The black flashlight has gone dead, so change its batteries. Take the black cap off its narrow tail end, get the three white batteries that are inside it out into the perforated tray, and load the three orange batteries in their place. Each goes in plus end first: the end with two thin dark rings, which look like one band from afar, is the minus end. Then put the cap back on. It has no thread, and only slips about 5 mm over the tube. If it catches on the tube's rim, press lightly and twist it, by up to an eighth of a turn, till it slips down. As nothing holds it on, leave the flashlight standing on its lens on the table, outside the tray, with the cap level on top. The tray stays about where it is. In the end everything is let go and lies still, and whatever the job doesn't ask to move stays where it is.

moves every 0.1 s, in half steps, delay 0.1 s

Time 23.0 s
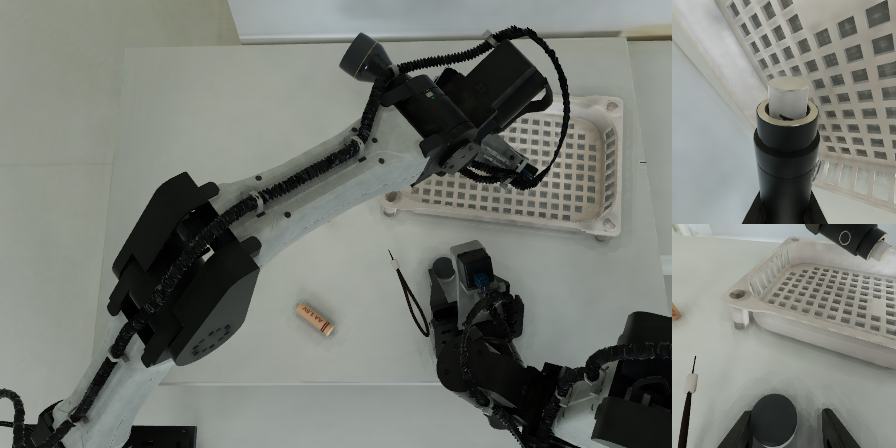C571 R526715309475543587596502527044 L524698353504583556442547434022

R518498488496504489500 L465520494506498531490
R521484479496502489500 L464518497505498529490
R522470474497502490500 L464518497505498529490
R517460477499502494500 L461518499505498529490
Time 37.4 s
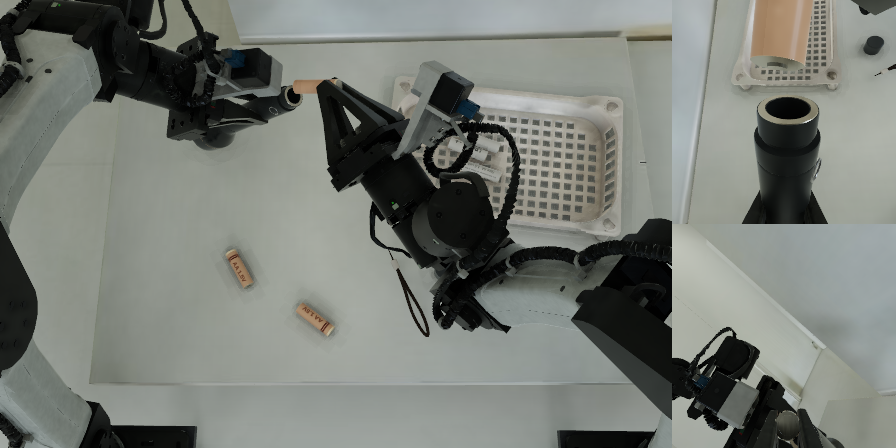C571 R491659342444479580544574550013 L475683345573569502488514402022

R497504499
hold
hold
R500504500500500496490
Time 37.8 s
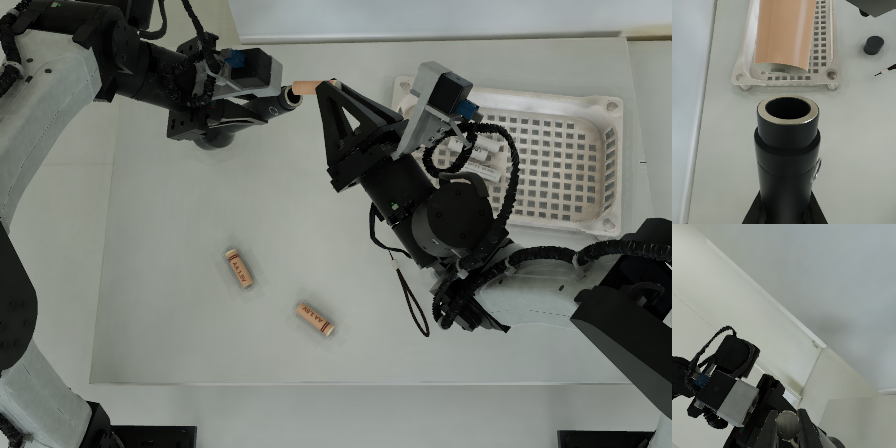C571 R491659342443479579543574551013 L475683345573569502488514402022

R500506500
R500510500503500494490
R500514500502502492490
R498516501502502492490
R497514502502502492490
R497512502503502494490
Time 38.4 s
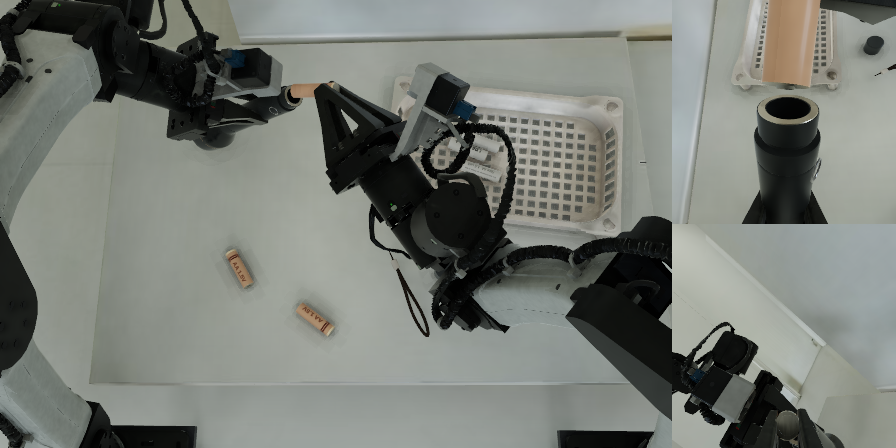C571 R490661342443480579544574551013 L475683345573569502488514402022

R494510501504502495490
R494508501504502495490
R496504500505502497490
R498500501505502497490
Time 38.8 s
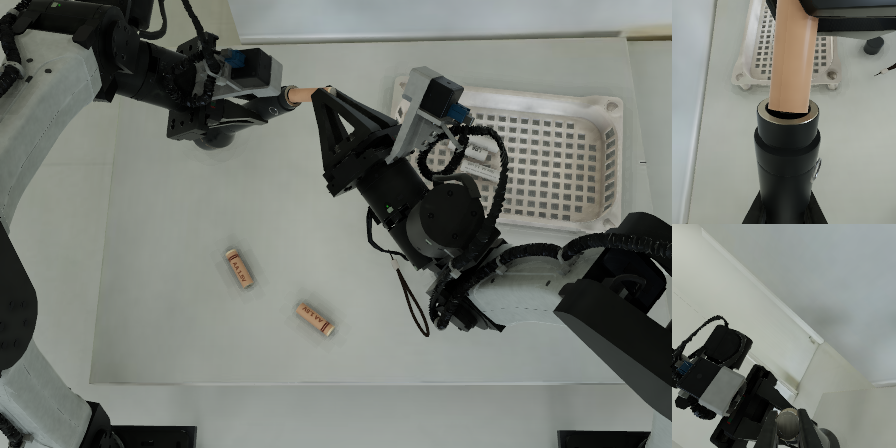C571 R490663342442481579545574550013 L475683345572569502488514402022

R498500501505502497490
R498498501505502497490
R500496500505502497490
R500496500
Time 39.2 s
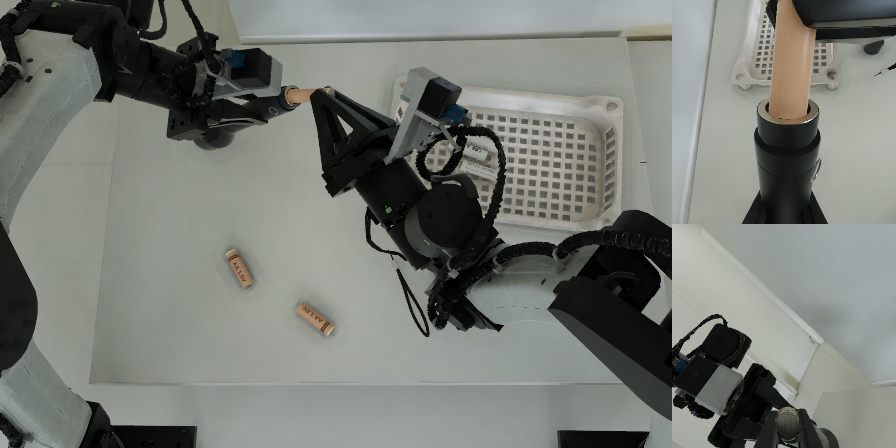C571 R489664342442481579545574550013 L475683345572569502488514402022

R500496500
R500496500
R500496500
hold
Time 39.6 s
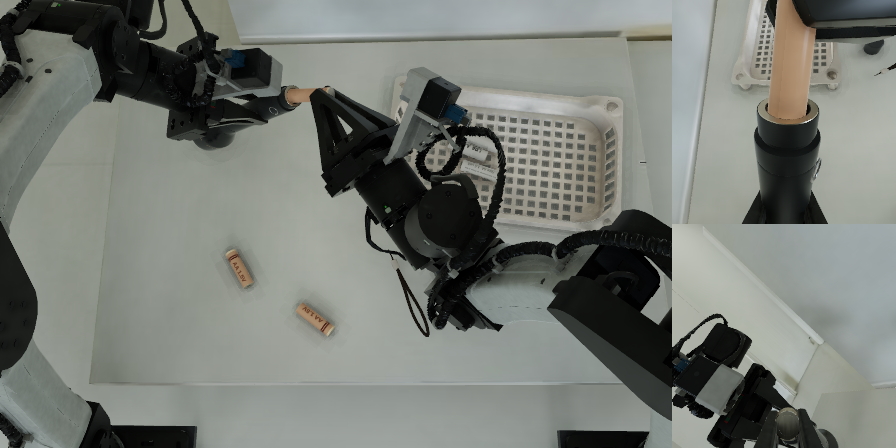C571 R489664342442481579546573551013 L475683345572569502488514402022

hold
R502498499
R502500499
R503508501
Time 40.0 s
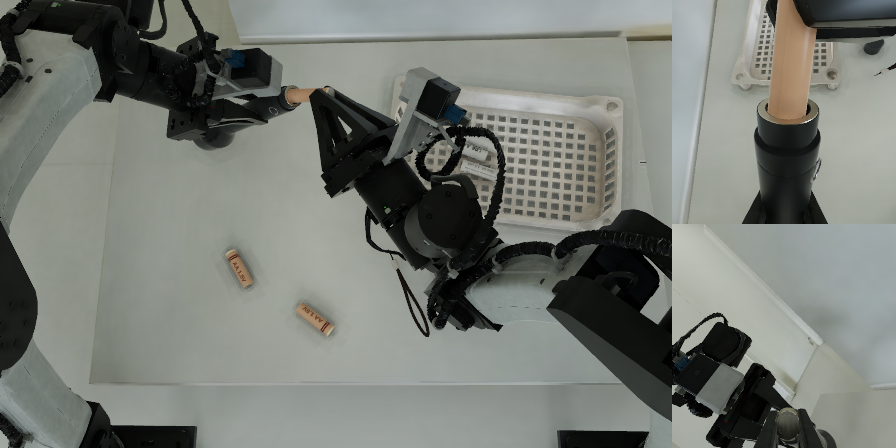C571 R489664342442481579547572552013 L475683345572569502488514402022

R505516504499502498490
R503526505494502490490
R499534507490502478490
R494540506485502465490
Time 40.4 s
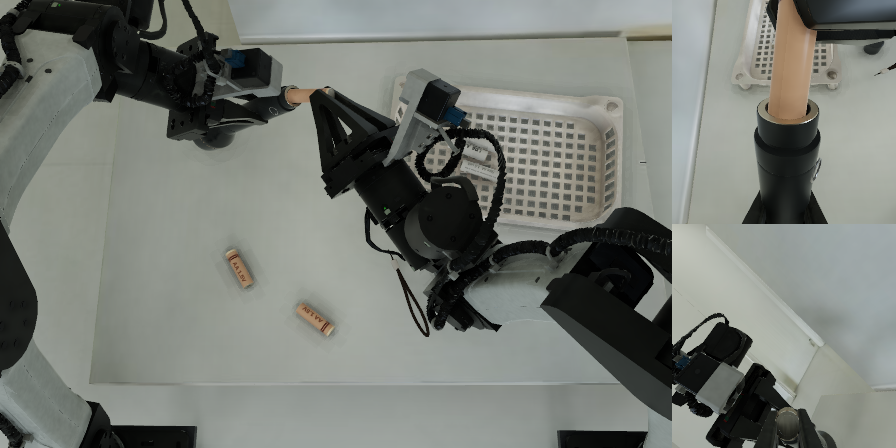C571 R489664342442480579547571552013 L475683345572569502488514402022

R490542503480502452490
R490538503479502445490 L502494499
R491536500477502442490 L503492498
R491534500478502444490 L503492498
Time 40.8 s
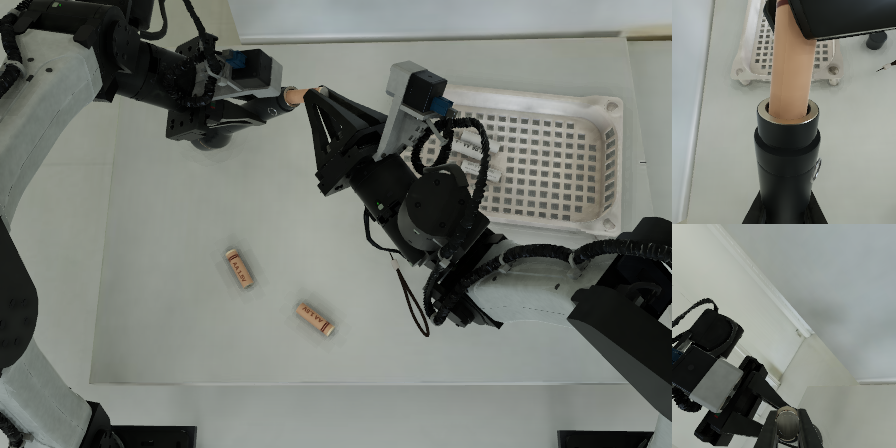C571 R487665343440491580557565550013 L474684346571570502489514402022

R493530499479502445490 L505492497
R495514498483502457490 L503492498
R499498498488502466490 L502494499
R505494497492502477490 L500496500
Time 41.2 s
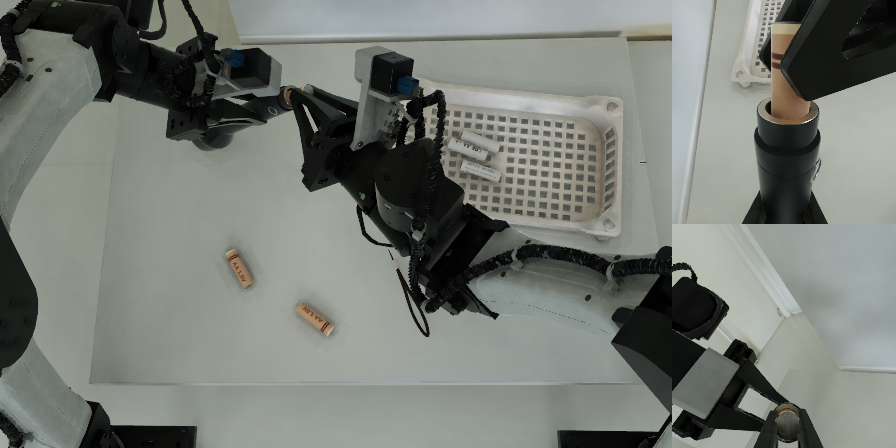C571 R483667344440508579569555547013 L475684345572569501489514402022

R510492497494502485490
R513492495495502491490
R513490495497504495490
R513490495
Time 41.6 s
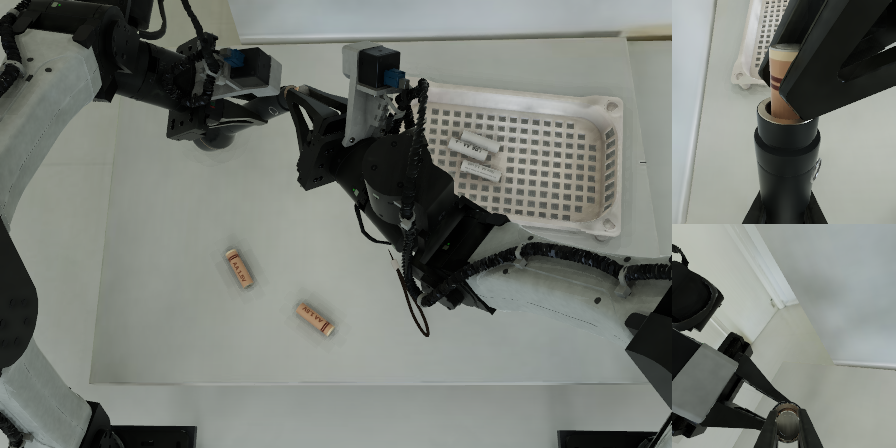C571 R483667344440514579572551546013 L475684345573569501489514402022

R513490495
R512490498
R511496499
R506502499
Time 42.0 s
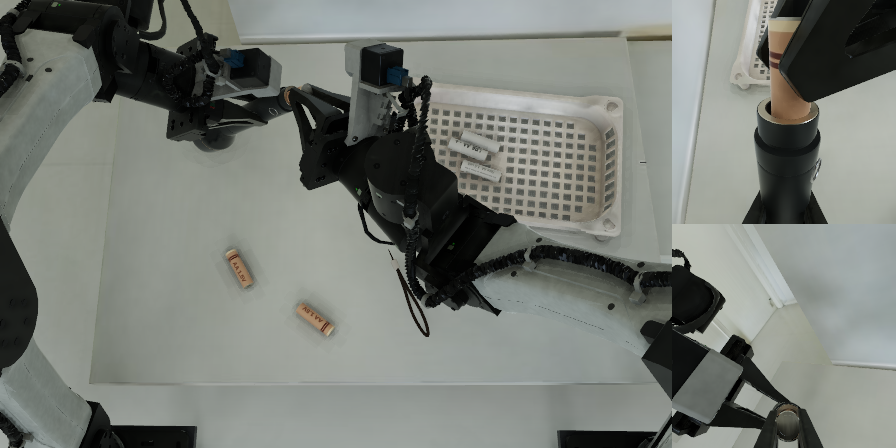C571 R484666343441515579573550546013 L475684345573569501488513402022

R503504501
R503504501
R503504501
R503504501
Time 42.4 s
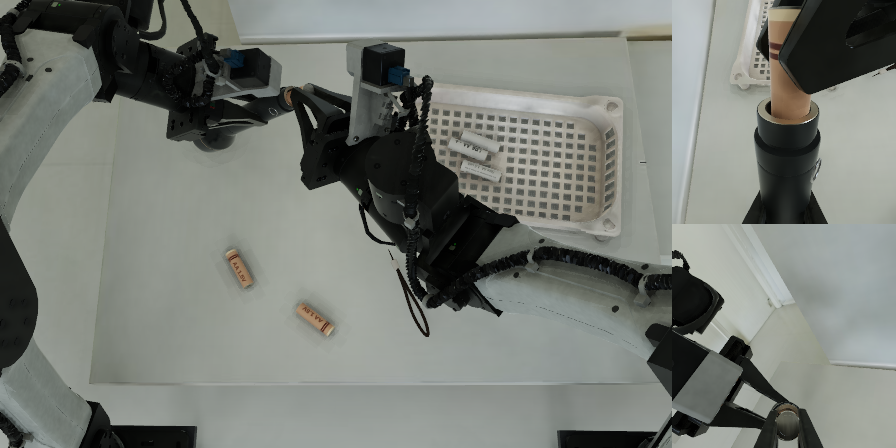C571 R484666343441515579574550545013 L475684345573569501488514402022

R503504501
hold
R503504501
hold
hold
hold
hold
R503504501
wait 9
R500504500500500500518
R500504500500500500518
R506502494497500499515
R512494489
R526488476496498497500 L501500493497500499490
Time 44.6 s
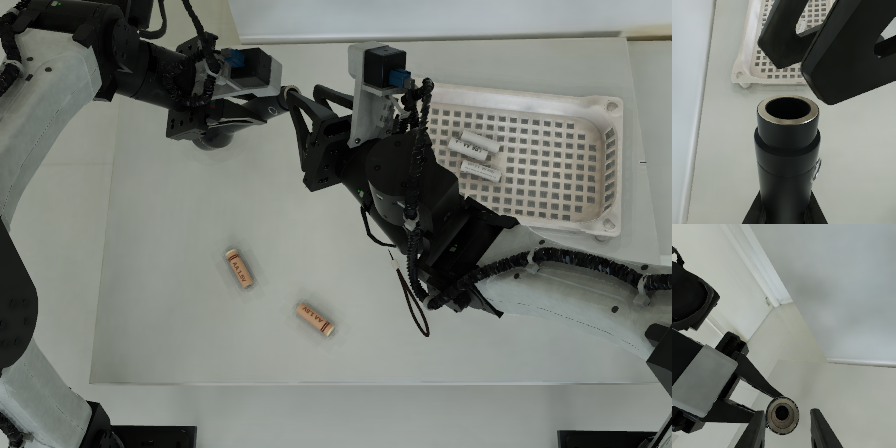C571 R485667343442517580575550544029 L475684345572569501488514402022

R536480466496498497500 L500500491495500498490
R526486460490496490500 L482496485486494499490
R512500459483492482500 L465490478477488499490
R477526458471488468519 L435482470460476497490
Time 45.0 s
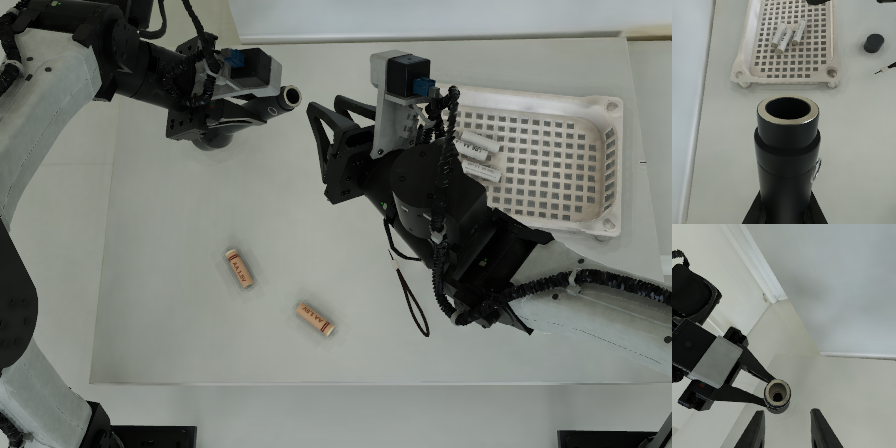C571 R491664338442520579576549543030 L474684345572570501489513401022

R450544455461482460519 L409474464450466496490
R429544450457478455510 L398476456442460494490
R425556448452478451500 L400480448439458488490
R427592440445476442500 L412492441436458483490
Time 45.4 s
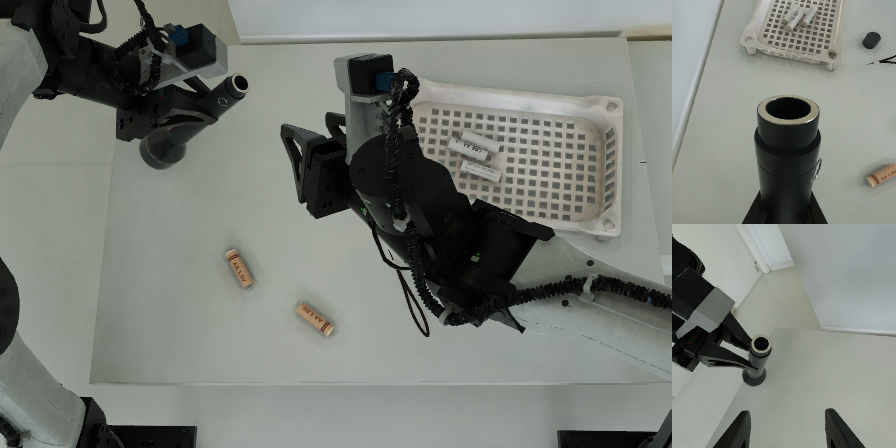C571 R483664331442542570581541542048 L456681343571571502509493401021

R433614430442474436500 L419500440436456480490
R442626420440474433500 L433510441442460478490
R451630415437474432500 L444520440443462477490
R459634413437476432500 L469522444452472476490
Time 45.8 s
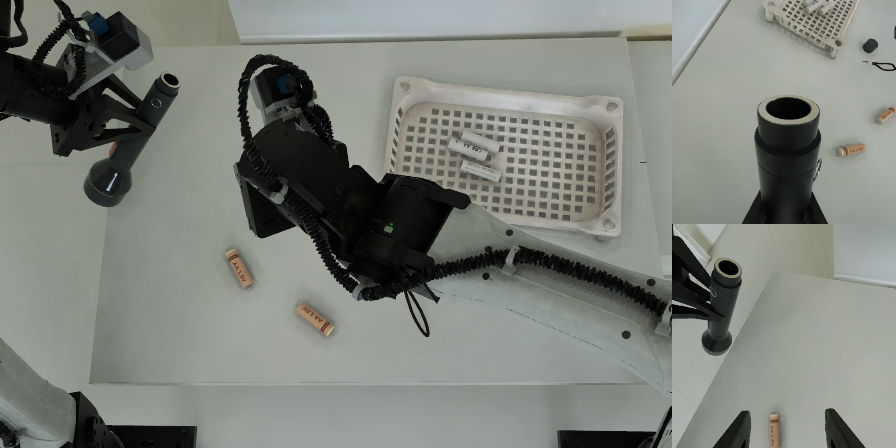C571 R472675325450568554586529543048 L443681340572569504528477407022

R470638414439478431500 L487520452459482479490
R480634419443480435500 L506512462469490481490
R488624424449482441500 L514512467473492481490
R490598441460486456500 L515512469474494482490
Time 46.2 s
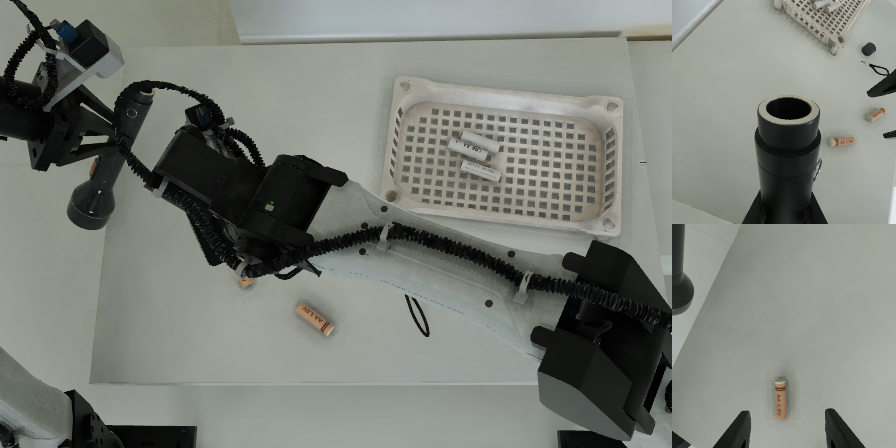C571 R463691316469590532588514546048 L438682337574567505534469411022

R491572455470490471500 L515512469474494482490
R498548464479492482500 L514512472474494482490
R502534471484494488500 L514512472475494484490
R504528475485496490500 L511510475476494486490
